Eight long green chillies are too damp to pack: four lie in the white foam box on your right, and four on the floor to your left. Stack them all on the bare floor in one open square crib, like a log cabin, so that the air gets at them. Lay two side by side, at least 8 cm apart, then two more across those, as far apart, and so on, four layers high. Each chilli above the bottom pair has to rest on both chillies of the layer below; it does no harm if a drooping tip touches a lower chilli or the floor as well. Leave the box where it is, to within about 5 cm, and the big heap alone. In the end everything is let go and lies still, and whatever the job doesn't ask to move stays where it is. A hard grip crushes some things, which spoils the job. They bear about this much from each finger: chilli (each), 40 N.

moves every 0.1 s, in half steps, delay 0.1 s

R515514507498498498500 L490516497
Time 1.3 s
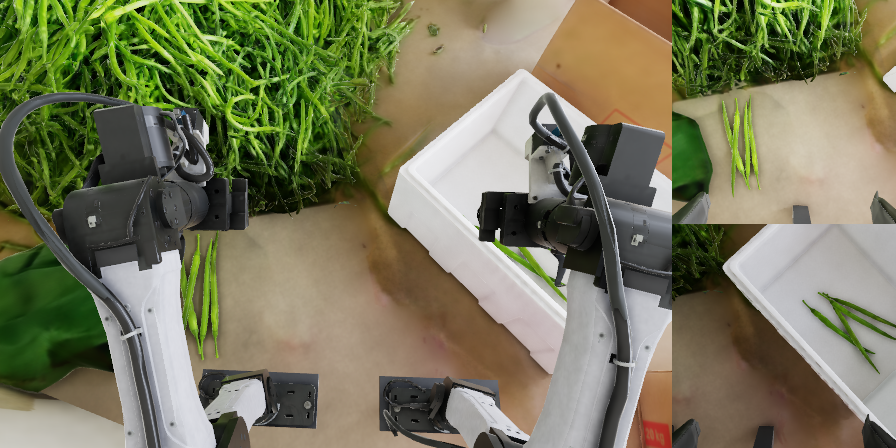C569 R561635306503589546600500495092 L452634314500588547600500499092

R527530512498496498500 L480530496498500500500
R552556524494488494495 L465556489494502500495
R569574531491480493495 L457568483494502500495
R583596540485466489492 L446590478488504501492
R592610543481456485492 L440604474484508499492
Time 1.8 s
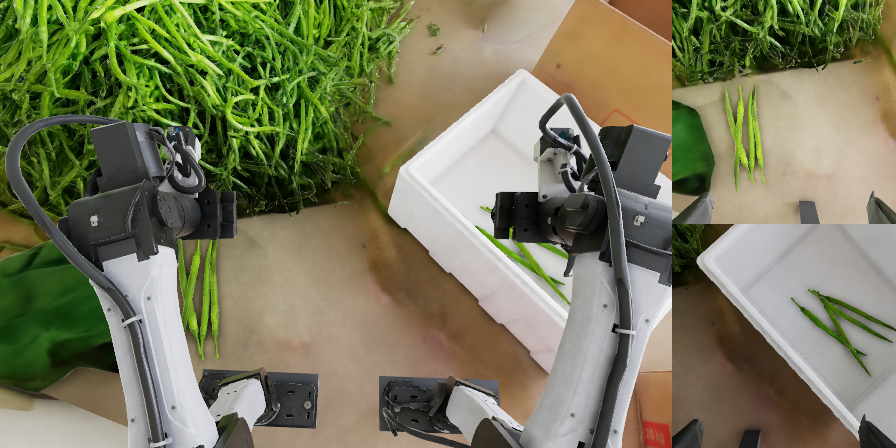C569 R571645310504591542600497497086 L444646313499591541600501501086

R596620545479444484492 L434616475478508500492
R598624543477438482492 L432624477476510500492
R597624541475432482492 L434632479472512498492
R597624541473428484492 L434636475468510498492
R601620542475426484492 L432636473466510501492
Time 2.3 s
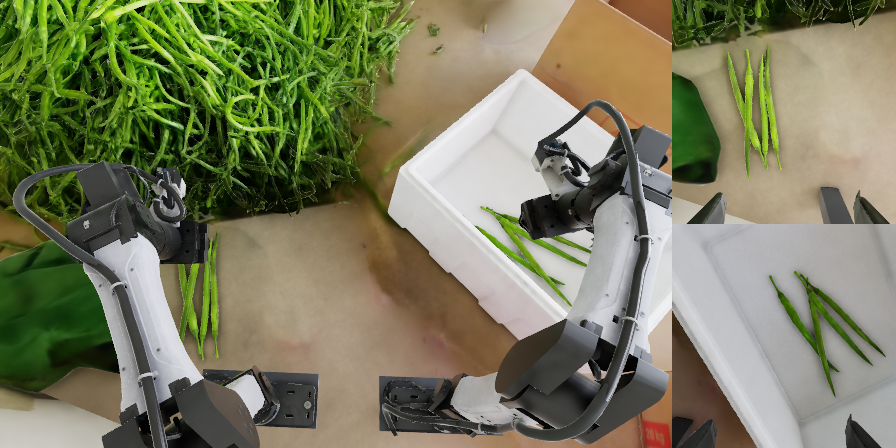C569 R589669318501596528597492524072 L431670308500596527600500501072

R610610550481426481492 L430636471466508503492
R610608548483428481492 L431638469466508505492
R610614546483430483492 L435638467466506505492
R605622542483434487492 L441640464468506502492
R601628538483438491492 L443642464470504502492
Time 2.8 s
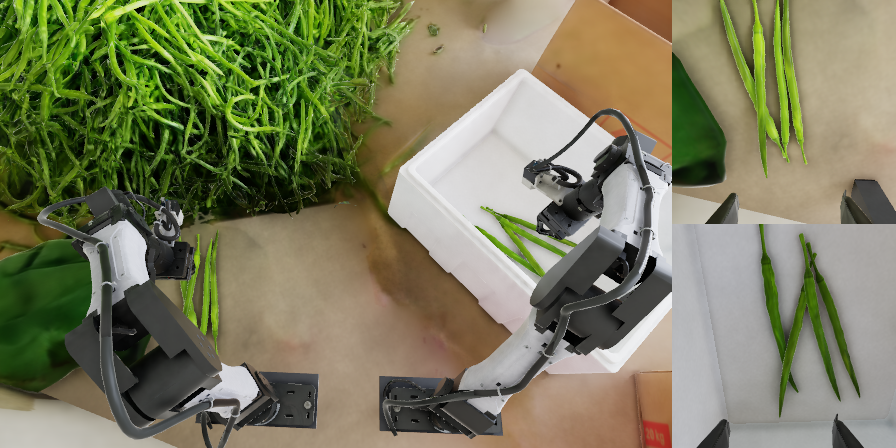C569 R609701328497600507575498566055 L416702304501600503600499498055

R587624532487450493492 L455630465474504502492
R572618525490458495492 L465618467478504502492
R551592514496470494492 L478592474486504501492
R539572511500480494492 L486574477492502501492
R527536508502490496492 L495542482494500500492
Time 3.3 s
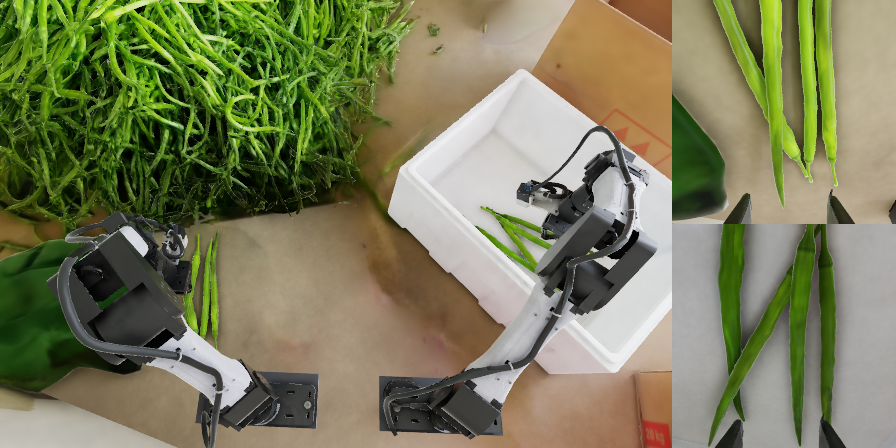C569 R621727333497600497555505584040 L408727300500600491600500496040

R523512506502494496492 L499520486496500498492
R521500506504496496492 L497508490498500500492
R521498506504498496495 L497506492498500500495
R518500505 L497506492
R518500505 L498506494
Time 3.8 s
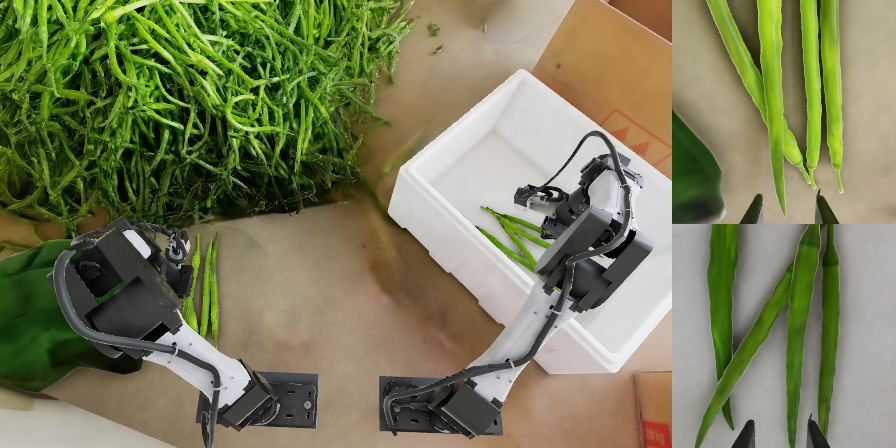C569 R622730333497600497552504585027 L408731299500599489600500495028

R516500503 L498506494
R510502501 L500504496
R504504502
hold
hold
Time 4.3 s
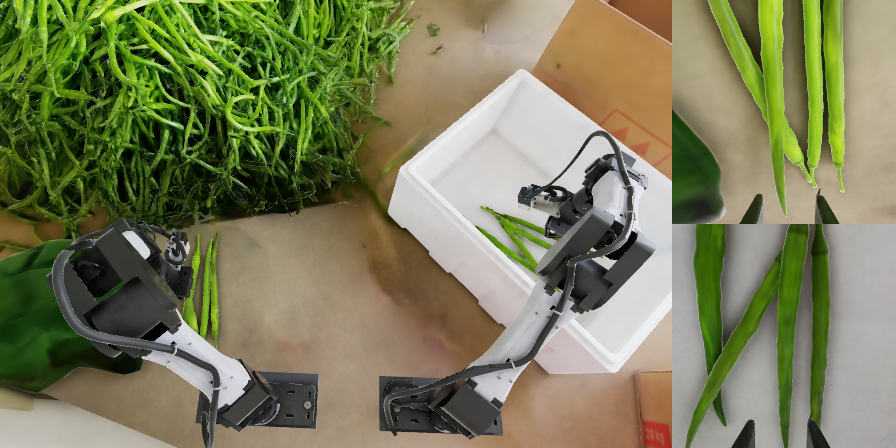C569 R624730334498600498552503585027 L408731298500599488600500496028

hold
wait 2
R502518500 L492520501
R504538500 L486540501
R504568496500498502500 L484566497498496498500
R501588490498496506500 L482578497
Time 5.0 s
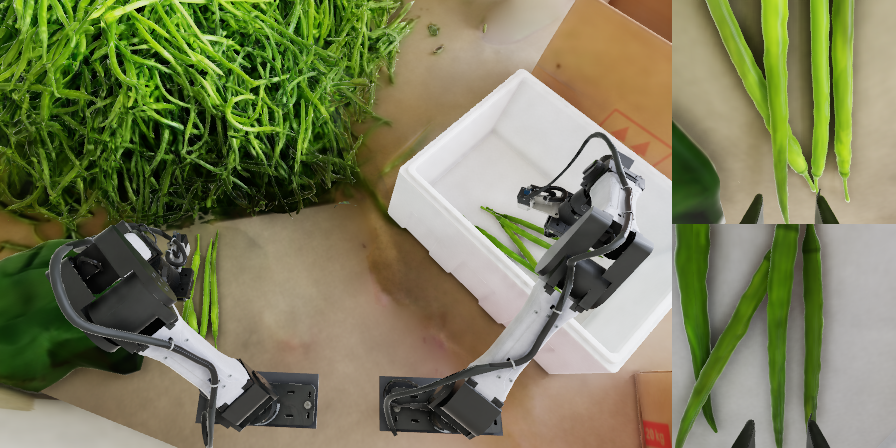C569 R625733335500600500552500586027 L407736298500599488600500496028

R497586484496498506500 L484572501
R493576486496498506500 L484558505
R494550494 L483536511
R492534497 L483524513
R494516498 L485510513
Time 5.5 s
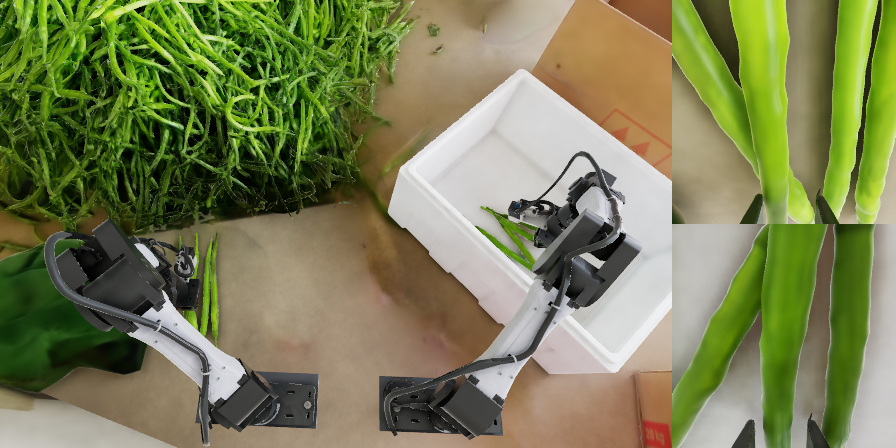C569 R626749333499600498551502586027 L406750295501599486600498498028

R496506498 L487502513
R494504498500500502495 L487496515504500504495
R494504498500500502495 L487496517504500504495
R494504498500500504492 L487496517504500504492
R494504496498500504492 L489496515504500502492
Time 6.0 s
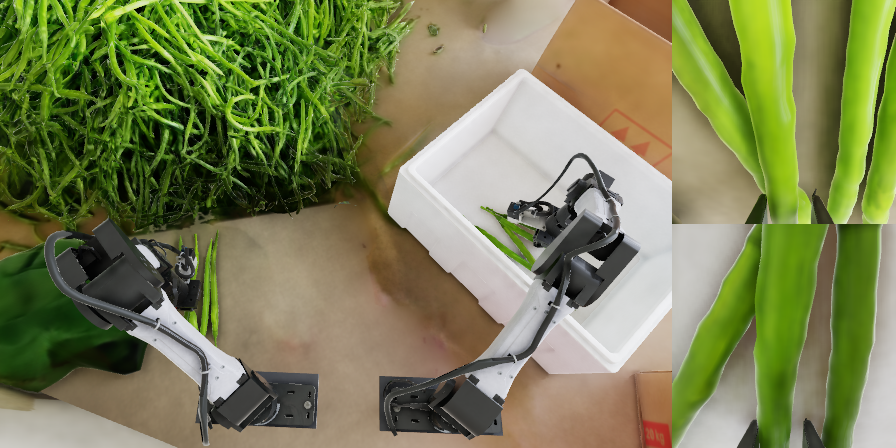C569 R626750334499600499550502586021 L406752295501599486600499497022

R494504498500500504493 L489496515502500502492
R496502500 L493496511
R494502498 L496498506
R494502498
R494502498
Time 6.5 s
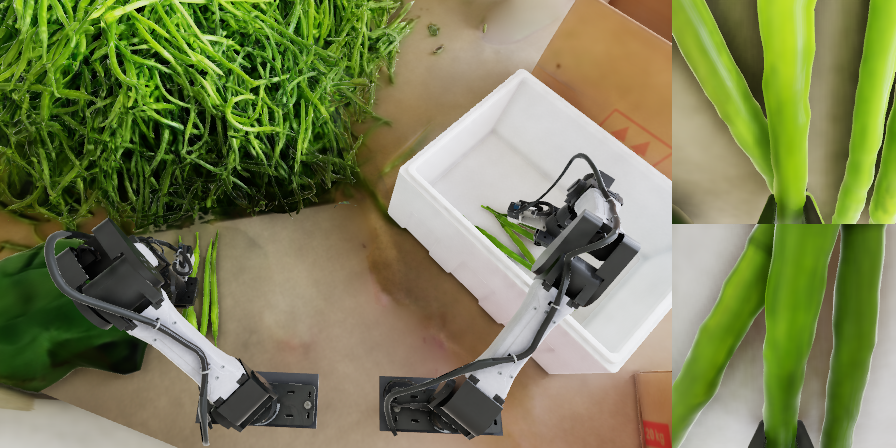C569 R626750334499600499550501586013 L404751297499599488600500497013

R496502498
R496502498500500502495 L502500500500500500495
R496502498498500502495 L502500500500500500495
R496502498
hold
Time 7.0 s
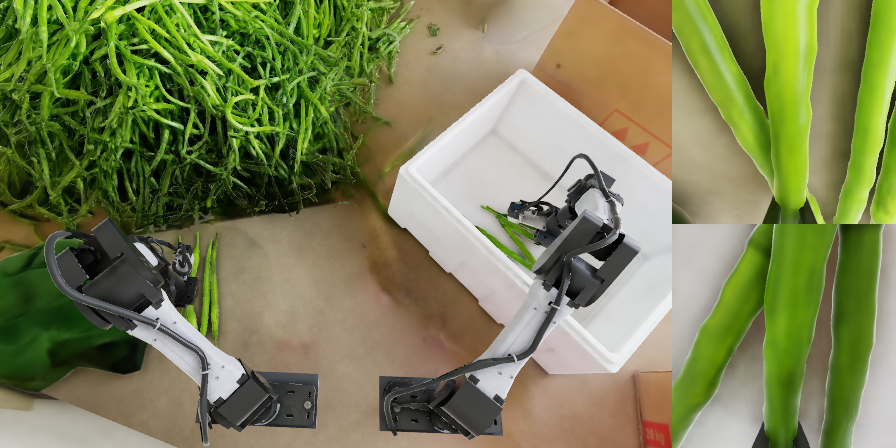C569 R626750334498600500551501586010 L404751297499599488600500497009

hold
hold
hold
hold
R498480498 L504484500
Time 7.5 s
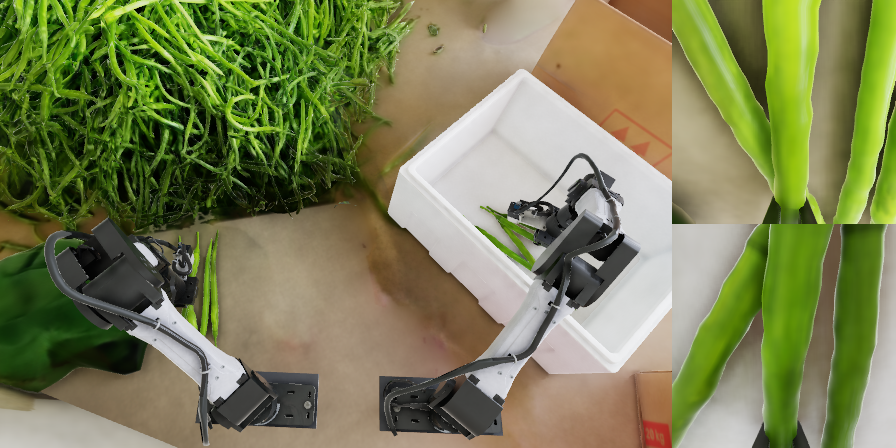C569 R625750334497600499551502586010 L404751297499599488600500497009

R498458498 L506466502
R492414499500502498500 L520440502
R490370503504504496500 L533414510
R484332507507508491500 L563406515508496505500
R487306517511510487500 L591412513511492507500
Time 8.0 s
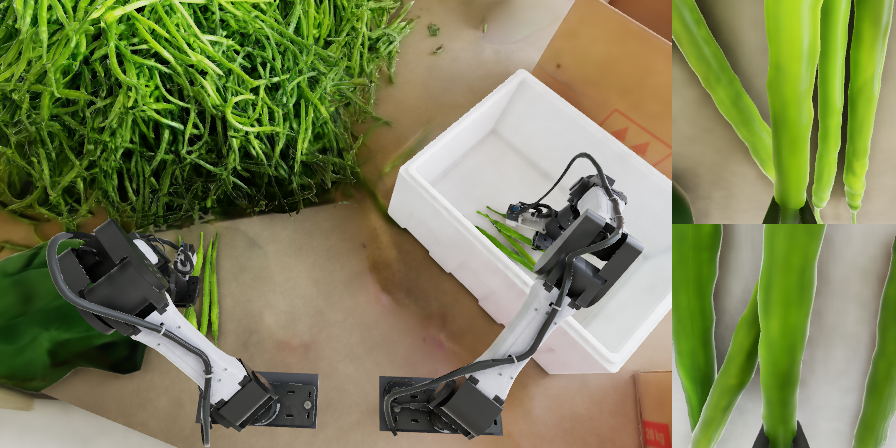C569 R622744329492599493551510586010 L409744296501599485600498497009

R483324517513512487500 L608438502508488503500
R475358516511510487500 L610460498508486501500
R479412510507508491500 L590476497508484499500
R486444507506506494500 L572484499508484499500
R494458506506504494500 L541486507510486501500
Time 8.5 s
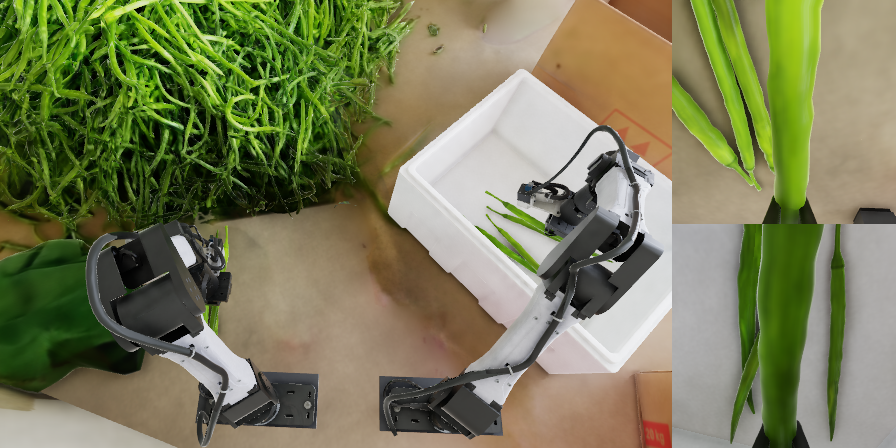C569 R619722330495600497555505583010 L429735295499599487600501499008

R496458506506502494500 L521488508508488501500
R499456508506502494500 L507488508508492501500
R499456508506502494500 L505488508508496499500
R501458510508502493500 L505488508508498499500
R503464510506500494500 L505488508506498500500
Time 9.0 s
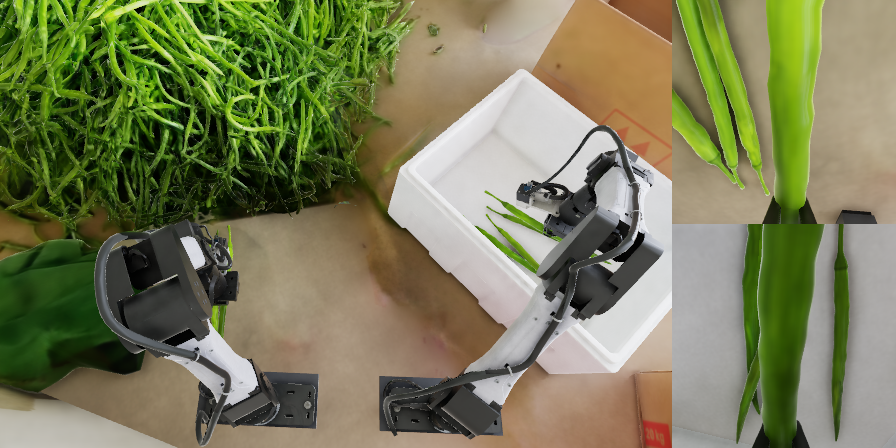C569 R618722330495600496556506582010 L432735295499599488600501504008

R502478506504500496500 L502492506
R502494502 L502496504
hold
hold
hold
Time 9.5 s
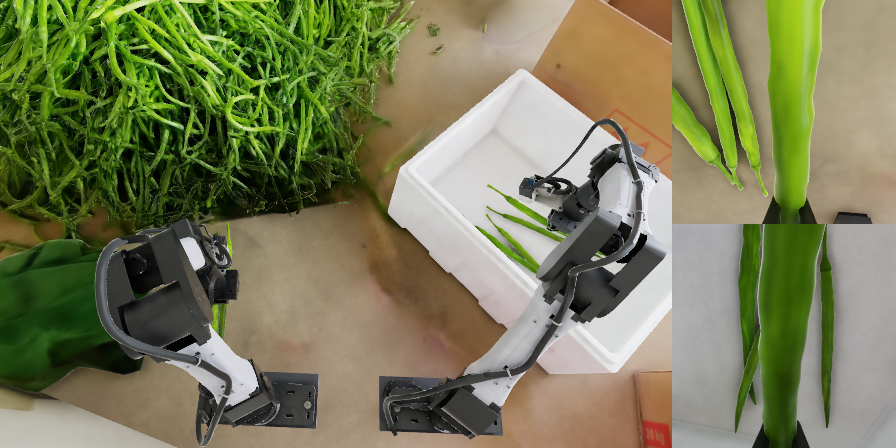C569 R618716331497600499557502582010 L432733296500600490600501505008

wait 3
R492486497 L520500496502498500500
R482470495500504500500 L540500495
R459444491500508500500 L572506495504492500500
R445418490502512498500 L594510495506486502500
R423400486504516498500 L620522489506480500500
R410398483504520498500 L633532484506476500500
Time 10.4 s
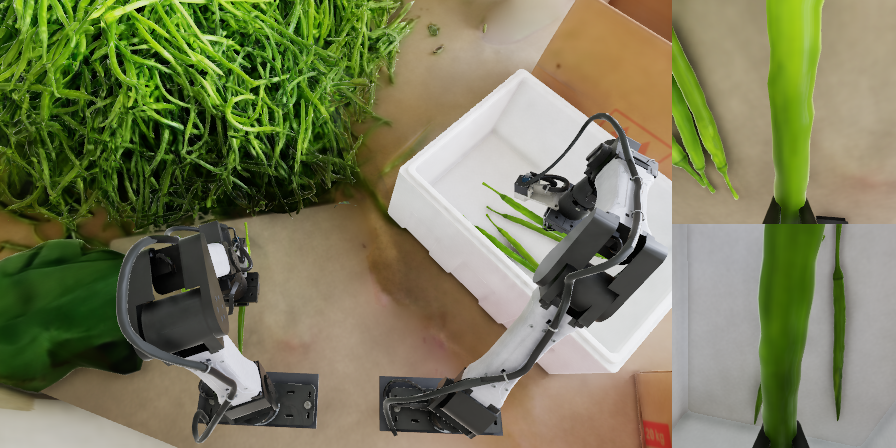C569 R611708329497600498559504581009 L445734295498600494600502503008

R394406474502526498500 L627544482504472498500
R384418473500530500500 L617552479502470498500
R373434467500532500500 L590566473496470498500
R369446468500534500500 L570572467492472501500
R365462464498536500500 L542570471490476503500
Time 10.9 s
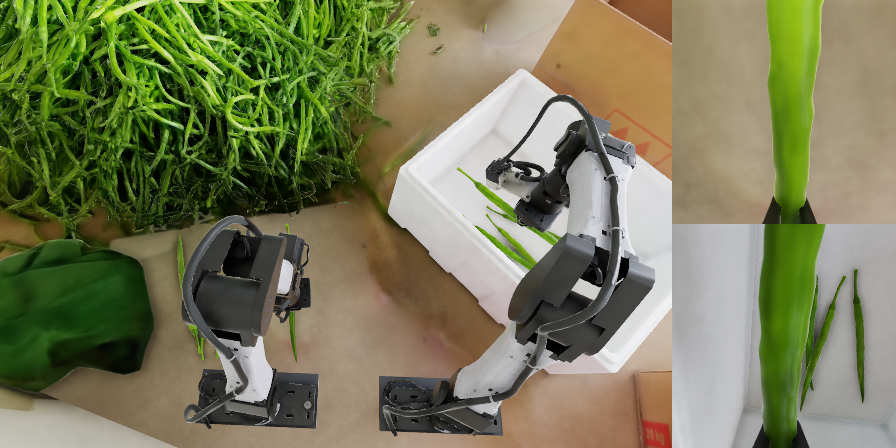C569 R587689324499600499568502573009 L471743295500600502600500509008

R363474462498540500500 L524564476490482503500
R361492460498542500500 L507552485492486503500
R361504460498542500500 L502540496496492502500
R363522462498544500500 L500526504498496502505
R367536468500544500500 L500516504498498502506
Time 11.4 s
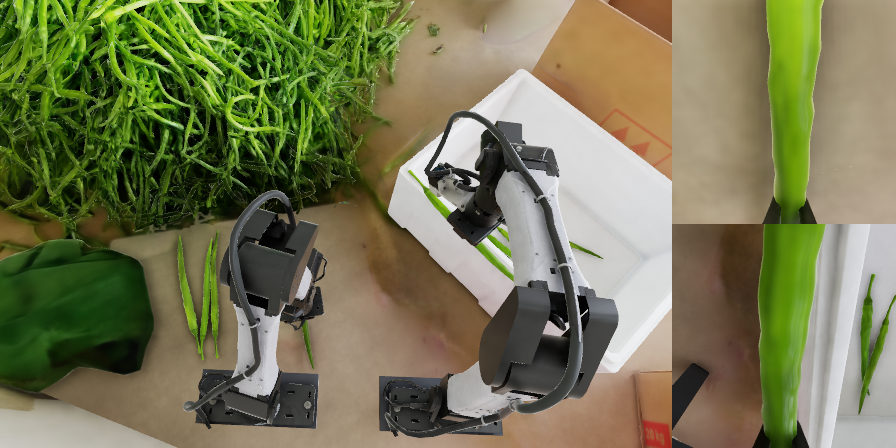C569 R559684316499600498578502563009 L476752292500600499599500517008

R373554467500546500500 L498512504498498502520
R377566467500546500500 L498512504498498502517
R387582468498544500500 L494492504498498502508
R395594470498544500500 L492472503
R410612471496542500500 L467442509
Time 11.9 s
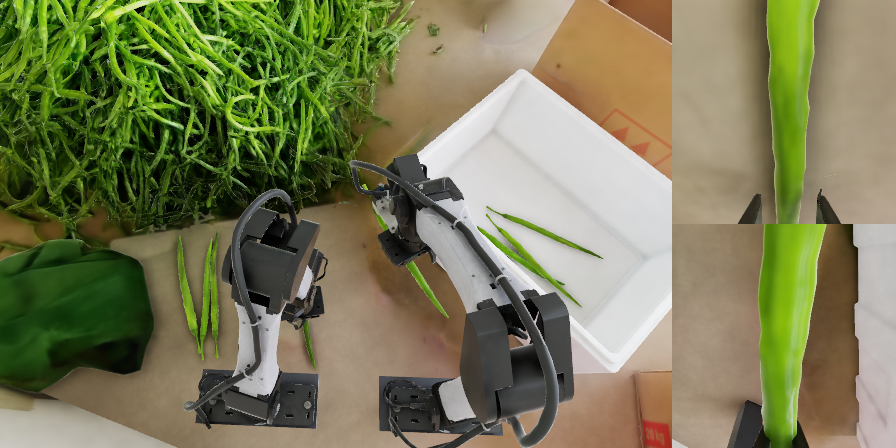C569 R528696310499600501589501546009 L476752291499600498598501518029

R419632468490540499500 L448418522
R435654465488538497500 L404418525504498500500
R445662468488536497500 L373428522504498502500
R464660469488532495500 L349450521502500502500
R476656470488528495500 L344462530504502502500
